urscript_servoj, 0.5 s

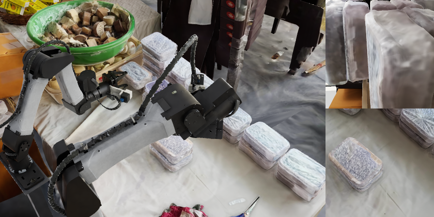R joints -15 86 100 -75 -36 -46, 341 -221 318, 53 46 -71, 65 -76 0, 93. L joints 11 127 44 79 11 90, 504 298 74, 100 0 -8, -8 -1 -100, 60. Camera -118 -596 917, 50 53 -68, 73 -68 0
servoj([-0.2634, 1.5010, 1.7477, -1.3088, -0.6292, -0.8045]) # right
rq_move(0) # right
servoj([0.1935, 2.2224, 0.7720, 1.3747, 0.1917, 1.5781]) # left
rq_move(92) # left

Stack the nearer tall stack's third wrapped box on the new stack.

servoj([0.1942, 2.2867, 0.8481, 1.3434, 0.2098, 1.5827]) # left
rq_move(91) # left
